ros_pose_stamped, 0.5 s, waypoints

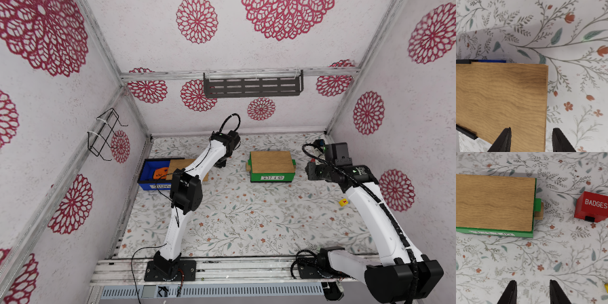R 313 -275 240, 62 5 -78, 5 -100 -3, 30. L 444 157 129, 30 47 -83, 0 -87 -49, 39. Camera -115 52 888, 64 1 -77, -2 -100 -3
right_pose: {position: {x: 0.3134, y: -0.2746, z: 0.2405}, orientation: {x: -0.943, y: -0.017, z: -0.330, w: 0.022}}
right_gripper: {position: 0.0301}
left_pose: {position: {x: 0.4438, y: 0.1574, z: 0.1290}, orientation: {x: -0.956, y: 0.040, z: -0.148, w: 0.251}}
left_gripper: {position: 0.0393}

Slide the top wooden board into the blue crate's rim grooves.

right_pose: {position: {x: 0.2976, y: -0.2810, z: 0.2279}, orientation: {x: -0.953, y: -0.035, z: -0.299, w: 0.011}}
right_gripper: {position: 0.0296}
left_pose: {position: {x: 0.4442, y: 0.1603, z: 0.0986}, orientation: {x: -0.955, y: 0.039, z: -0.150, w: 0.251}}
left_gripper: {position: 0.0382}
